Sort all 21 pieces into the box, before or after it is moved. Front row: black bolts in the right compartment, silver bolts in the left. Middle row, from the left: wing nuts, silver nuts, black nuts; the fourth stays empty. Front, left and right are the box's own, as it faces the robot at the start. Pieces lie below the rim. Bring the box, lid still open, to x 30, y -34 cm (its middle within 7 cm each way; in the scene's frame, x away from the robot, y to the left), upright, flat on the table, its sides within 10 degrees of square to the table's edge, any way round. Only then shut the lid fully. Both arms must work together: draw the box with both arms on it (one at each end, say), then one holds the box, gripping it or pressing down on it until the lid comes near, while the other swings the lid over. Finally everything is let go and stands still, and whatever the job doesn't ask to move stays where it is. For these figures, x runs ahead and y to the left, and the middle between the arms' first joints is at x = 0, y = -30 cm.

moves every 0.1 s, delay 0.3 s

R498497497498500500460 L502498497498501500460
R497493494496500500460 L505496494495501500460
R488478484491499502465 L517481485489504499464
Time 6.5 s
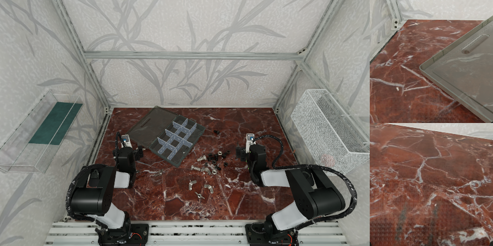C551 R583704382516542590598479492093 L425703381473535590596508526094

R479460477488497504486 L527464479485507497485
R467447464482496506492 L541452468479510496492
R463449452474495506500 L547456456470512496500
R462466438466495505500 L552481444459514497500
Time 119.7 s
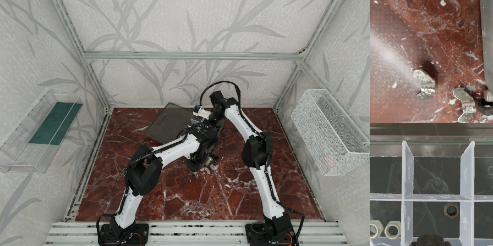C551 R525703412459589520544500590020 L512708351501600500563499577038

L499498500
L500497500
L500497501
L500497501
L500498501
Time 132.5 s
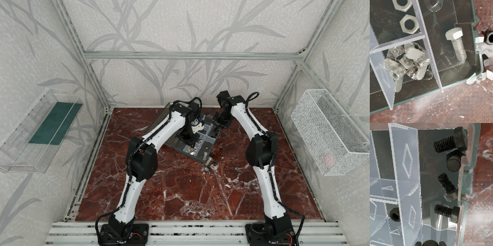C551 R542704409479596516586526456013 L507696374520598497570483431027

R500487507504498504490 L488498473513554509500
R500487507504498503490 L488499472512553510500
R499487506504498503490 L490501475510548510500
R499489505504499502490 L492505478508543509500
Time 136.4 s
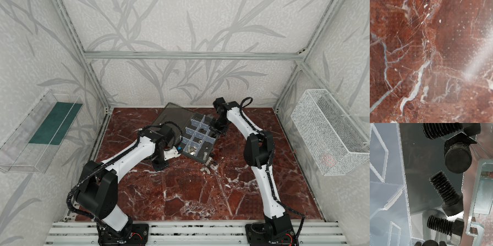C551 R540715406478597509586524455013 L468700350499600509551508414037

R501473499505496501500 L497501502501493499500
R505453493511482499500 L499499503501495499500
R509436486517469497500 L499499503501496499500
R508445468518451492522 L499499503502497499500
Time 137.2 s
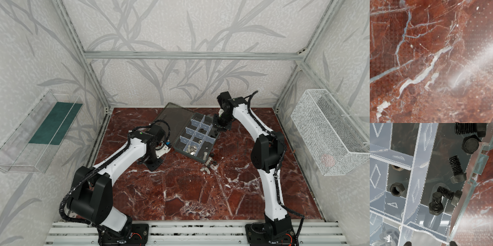C551 R541698401476596517595527486034 L461700351499599510570508429037

R490504443512419486500
R492511448512424489500
R493521451511428490500 L499498500
R495532462506445492500 L500498500
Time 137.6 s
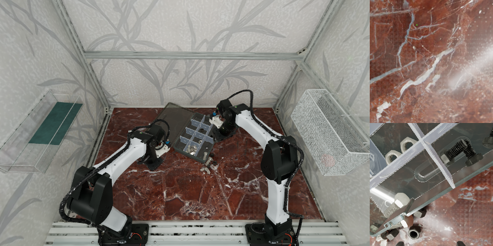C551 R541698383480598510583511554040 L461700351499599511572509431037

R496537474502461494500 L500498500
R498526489501477496500 L500498500
R499516495501487498500
R499510496500492498500
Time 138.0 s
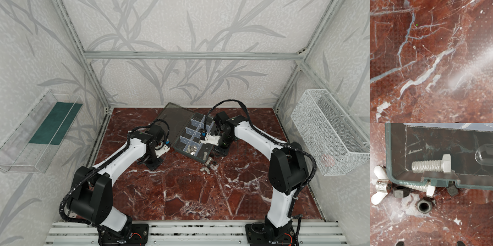C551 R539703368483599504535502594040 L461700351499599511572509431037

R500510494498495498500
R500510491497496498500
R501510491497497498500
R501510491497498498500
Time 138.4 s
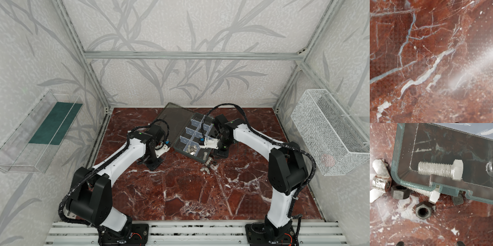C551 R539706368483598506523498597040 L461700351499599512572509431037

R500507494497499498500
R500504497
R500503499
R501503500
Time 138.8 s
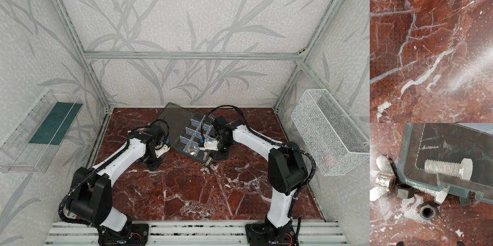C551 R539707366484599504520499598040 L461700351499599512572509431037

R500501500
hold
R500498501
R500498501
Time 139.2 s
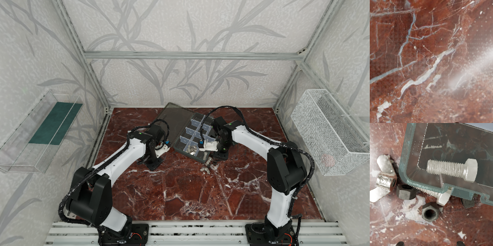C551 R539709366485599503520500598040 L461700351499599512572509431037

R500498501
R500498501
R500498501
R499498502
R499498502
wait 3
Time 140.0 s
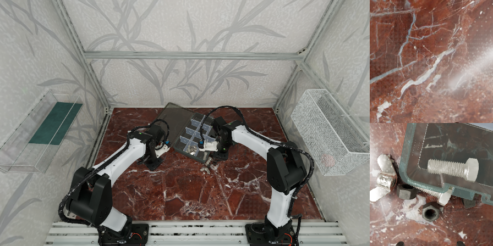C551 R539708366485599503520500598040 L461700351499599512572509431037

hold
R500509500501502500500
R500516500501504501500
R501526498500506501500
R501534496500507500500
R501533498500506500500
R500529500501504500500
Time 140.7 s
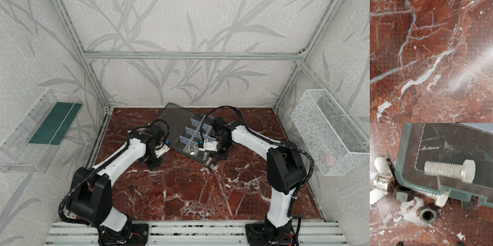C551 R539710366485599504521500598040 L461700351499599512572509431037

R498523501
R498520500
R499517499
R500517498
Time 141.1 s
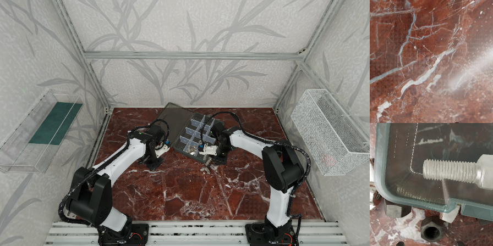C551 R539718365486599503526501597040 L461700351499599512572509431037

R501513497
R501511496
R501508496
R501507496
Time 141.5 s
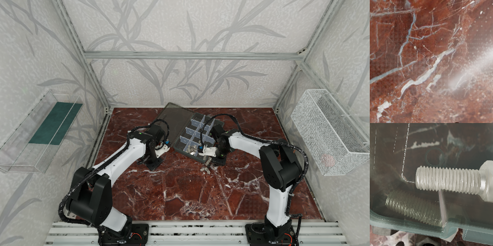C551 R539722366485599505526500596040 L461700351499599512572509431037

R502506495498500500488
R502506494498500500488
R502504494498500499473
R502501495498500499479
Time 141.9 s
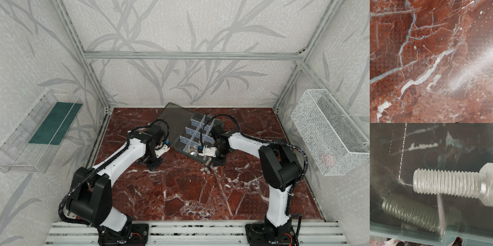C551 R539723366485599505526499596038 L461700351499599512572509431037

R501485498500500500489
R500470499501500501490
R499444503502501500490
R499418507504502500490
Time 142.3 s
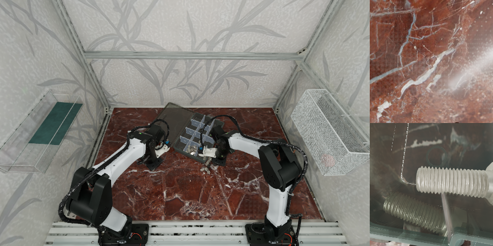C551 R539723366485599504526500596020 L461700351499599512572509431037

R492415533512505497490
R489427549516508493490
R484455571522512489490
R481482586525516487490
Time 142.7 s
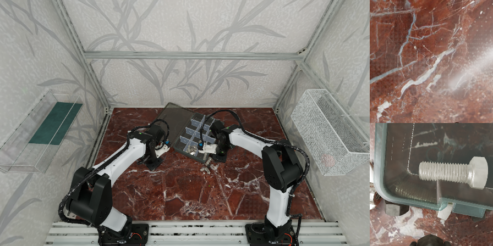C551 R538712368486599505528499596020 L461700351499599512572509431037

R482498589525517486490
R484496589527517488490
R490489570523514490490
R497485549517511492490
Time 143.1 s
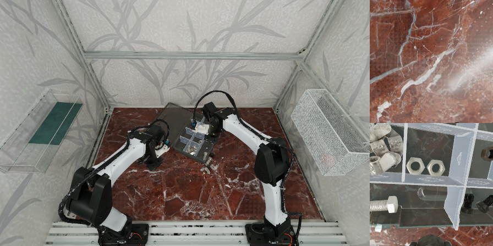C551 R530699391495596528535476590020 L461700351499599512572509431037

R503490525509507494490
R505498512504505495490
R506499503501503496490
R503495504502502498490
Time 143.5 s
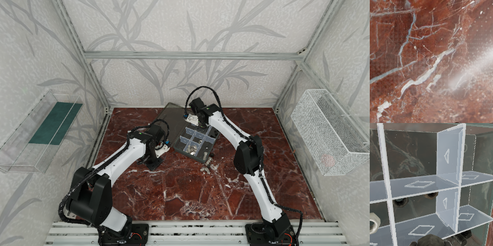C551 R525702412508589545541456580020 L461700351499599512572509431037

R502490504503502500490
R501486505505502500490
R500485506505502501490
R500485506505501501490
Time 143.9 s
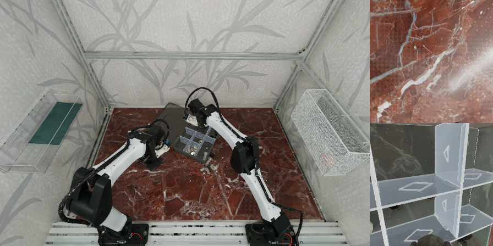C551 R526705412512589543541456580020 L461700351499599512572509431037

R499486506504501501490
R499488505504501501490
R499491504503500501490
R501500500
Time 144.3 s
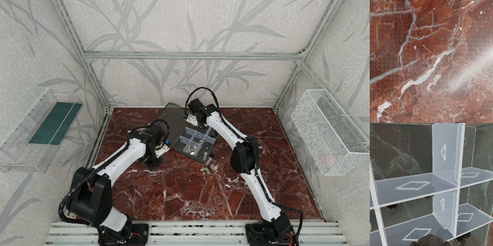C551 R526704413513589544542455579020 L461700351499599512572509431037

hold
hold
hold
R500497500
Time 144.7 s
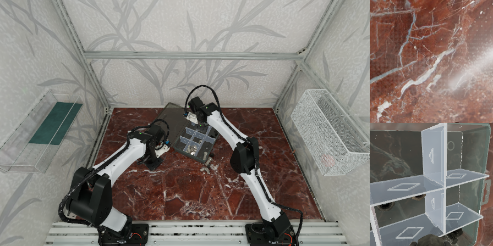C551 R526702414513588547542453577020 L461700351499599512572509431037

R499495500
R500494500
R499491501
R499491501
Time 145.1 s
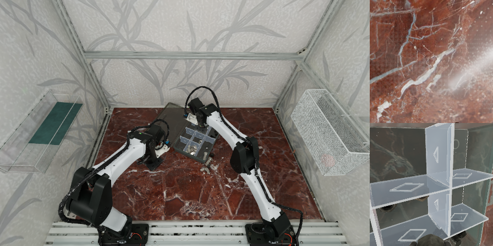C551 R526704414513588546542453578020 L461700351499599512572509431037

R499493500
R499494500
R500496500
R500498500
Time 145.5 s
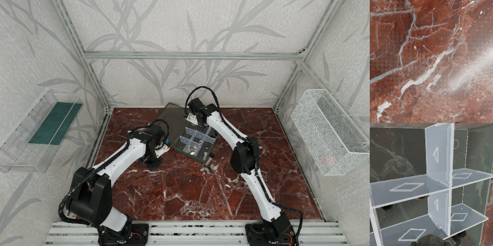C551 R526703414513588546542453578020 L461700351499599512572509431037

hold
hold
R500502500
R500502500
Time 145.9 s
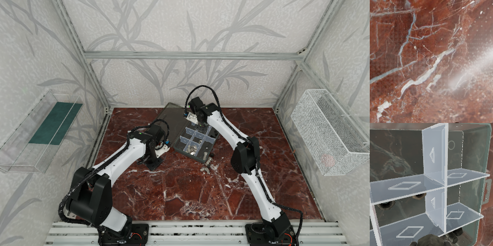C551 R526701414513587547542453577020 L461700351499599512572509431037

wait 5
R500512502499500499490
R500521503498500499490
R501531506497500499490
R503541507496501498490
R505545507495501497490
R505550505494501497490
R506546503494500497490
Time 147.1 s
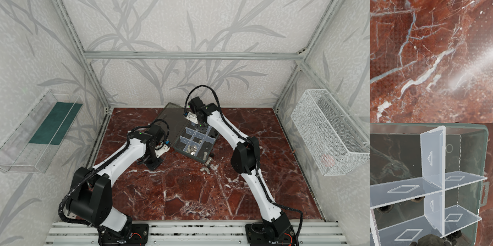C551 R525701415511587548542452577020 L461700351499599512572509431037

R507539503495501497490
R507532503496501498490
R506529502497501498490
R506528501496501498514
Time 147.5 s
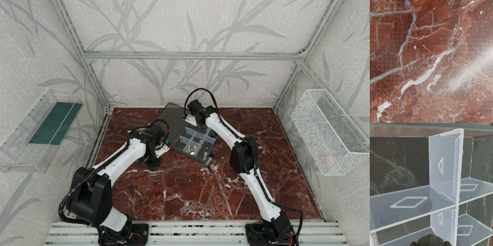C551 R525708416512588547541453578020 L461700351499599512572509431037

R507526500496501497506
R505506499499501499500
R504491498501501500500
R502472489501498503500
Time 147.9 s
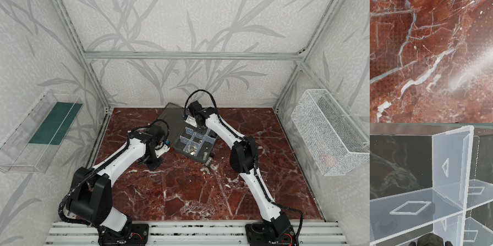C551 R525710416512588546541453578026 L461700351499599512572509431037

R500448482502496506500
R504445463496488516500
R509452449490480524500
R518476428482471532500
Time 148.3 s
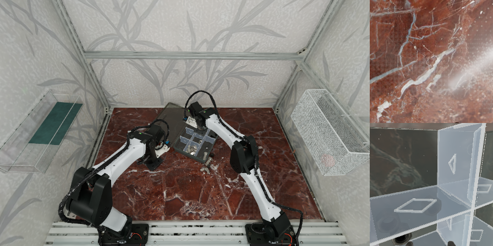C551 R526710414512589545541454579026 L461700351499599512572509431037

R522490425479466539500
R517512431481467539500
R507524439486469537500
R495532459490477528500
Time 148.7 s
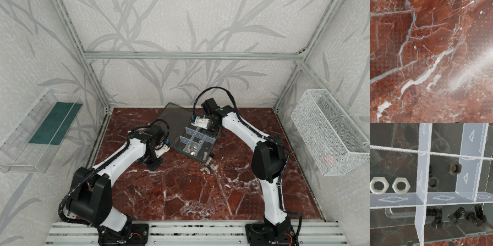C551 R533696396486593534535473590026 L461700351499599512572509431037

R488532473493484519500
R485516490498490512500
R489511495498494508500
R493510495496496505500
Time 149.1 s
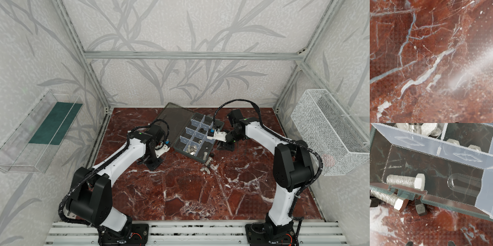C551 R541705378454588511519497598026 L461700351499599512572509431037

R496512493495498503500
R497513492494498502500
R497512492494499502500
R499511492494499502500
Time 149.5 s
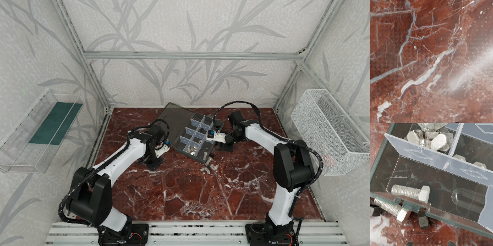C551 R539705379448585511513495599026 L461700351499599512572509431037

R499508493495499501500
R500503495
R500501496
R501500498
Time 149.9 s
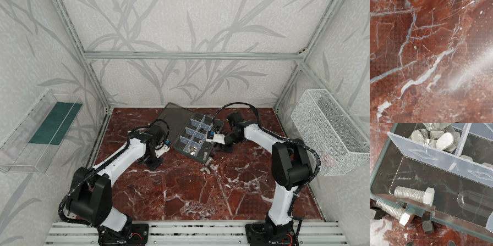C551 R538708378446584508512498599026 L461700351499599512572509431037

hold
hold
hold
hold
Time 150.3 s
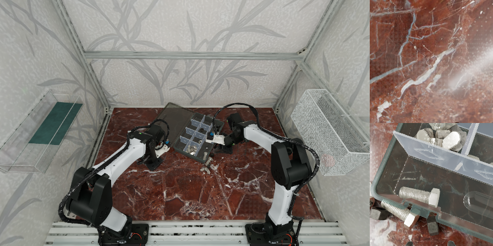C551 R538708376446584506512501599026 L461700351499599512572509431037

hold
R500499502
R500499502
R500498502
R499506503502503500500
R499513505502505500500
R499523505502507500500
R501531504501508500500
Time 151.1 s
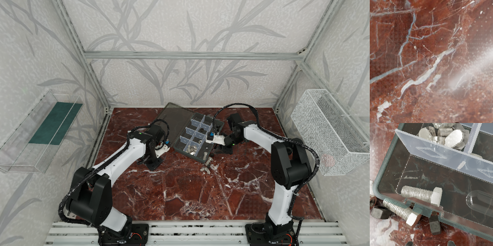C551 R538709376446584505511502599026 L461700351499599512572509431037

R501531503501507499500
R501528504501505499500
R501521505502504499500
R501517505502503499500
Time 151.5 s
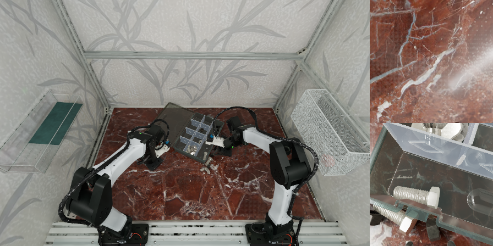C551 R538715376445584507515501599026 L461700351499599512572509431037

R501516503501503499500
R502515501501502498500
R502513500
R502510499
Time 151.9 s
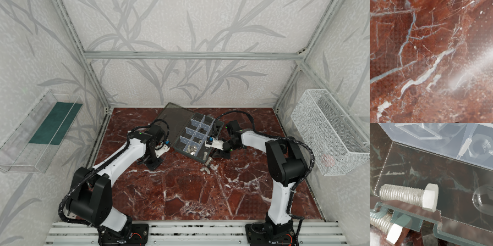C551 R537720377445583509517501599026 L461700351499599512572509431037

R502508500
R503506499
R503506498500502498500
R503506498499502498500
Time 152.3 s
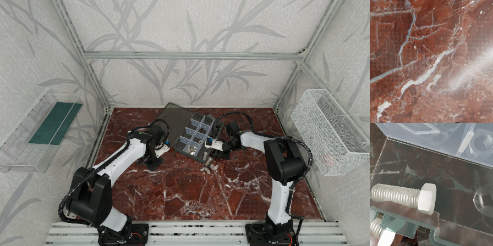C551 R537722377445583509517500599026 L461700351499599512572509431037

R503504497499502498481
R503503497499502498481
R506498494499502498491
R510493491499502498495
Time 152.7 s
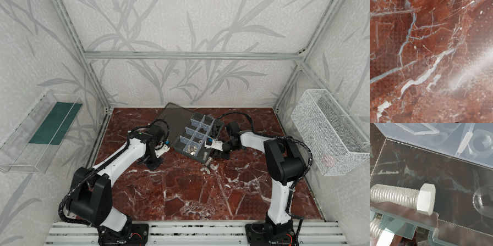C551 R537722377445583510517500599021 L461700351499599512572509431037

R509482495501502498495
R506472498502502499495
R505449500503502499490
R505428501503503499490
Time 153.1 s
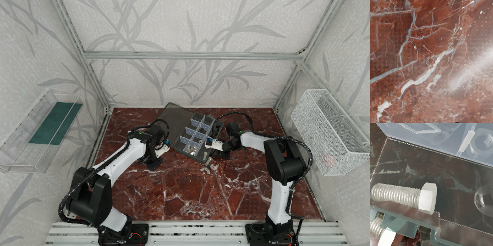C551 R537722377445583509517501598012 L461700351499599512572509431037

R501426516503508495490
R499437525502514492490
R494464548501527487490
R488488563501538483490
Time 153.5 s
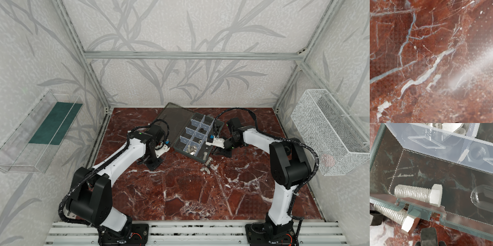C551 R538711377446583509518501598012 L461700351499599512572509431037

R482504574502543483490
R484508578505546484490
R493503562507539489490
R499498547508531492490
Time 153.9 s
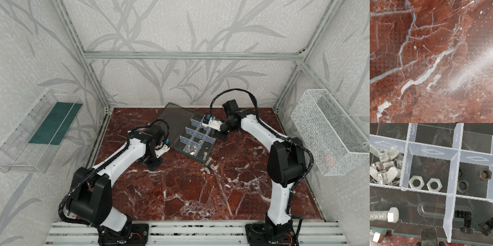C551 R533696394457587524538493592012 L461700351499599512572509431037

R506501524506520495490
R505504515505513497490
R503503508504508498490
R500502507504505499490
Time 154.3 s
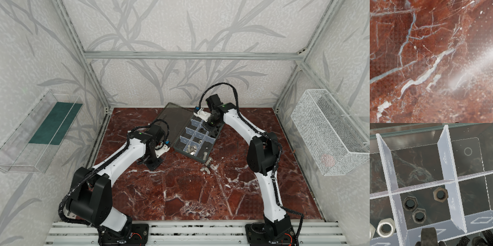C551 R528701412477590537563485576012 L461700351499599512572509431037

R499501506504504499490
R499501506504504499490
R499501506504504499490
R498500506504503499490
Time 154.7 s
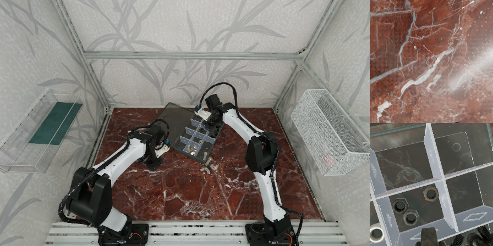C551 R529702413480590539567483573012 L461700351499599512572509431037

R498499505504502499490
R498498504503501500490
R499499502
R500498501
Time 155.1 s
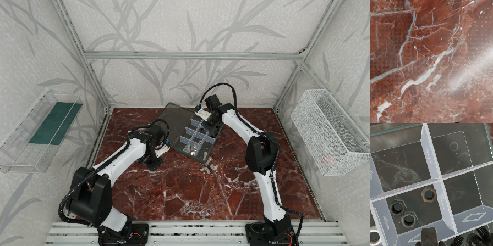C551 R529703413482590540568482571012 L461700351499599512572509431037

R500497501
R500497500
R500497500
R500497500
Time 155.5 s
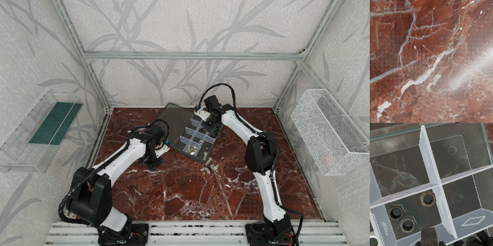C551 R529703414482589542568481570012 L461700351499599512572509431037

R500497500
R500497500
R500497500
R501497500
R497506504
R494514507
R490518514502500501490
R487521519503500501490
R487520518503500501490
R488516515503500502490
R491511512503500502490
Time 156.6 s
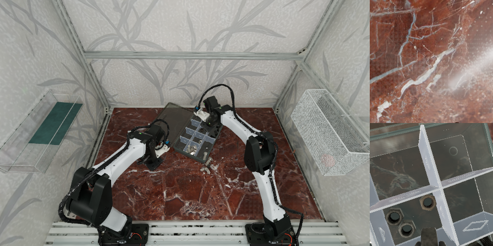C551 R528706416482589542568481570012 L461700351499599512572509431037

R493508511503500502490
R495511506501500501490
R497514501499500500490
R498513500499500499514 L503499501500503500500
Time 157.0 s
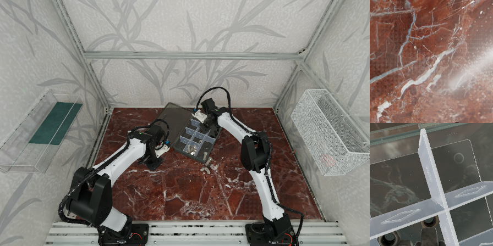C551 R526711418482589543568480570012 L461700351499599512572509431037

R499512500499500499506 L506499502500506501500
R501497495499501499505 L522497505500519502500
R504484489 L537496508500531503500
R516465474497503500500 L551500505498545505500
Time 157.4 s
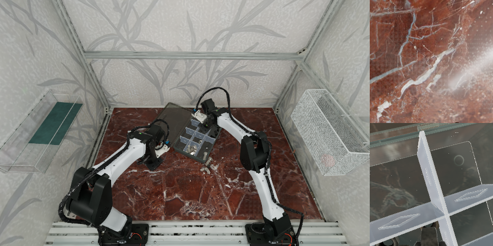C551 R526712419482588543568480570017 L461700351499599512572509431037

R528445460496506501500 L554505500496552507500
R543443446495513504500 L555508498495556507500
R555450442495520507500 L556508499495558507500
R565476433491525507521 L559507501496560506500
